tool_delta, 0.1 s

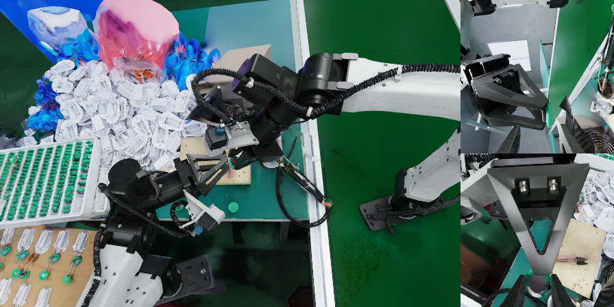R -67 517 253, -63 75 -21, -39 -7 92, 27. L -97 517 243, 90 10 42, -12 99 3, 40. Camera 755, -14 88 46, 99 15 0

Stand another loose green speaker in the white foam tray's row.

R514501498500505499496 L502499500501501501501
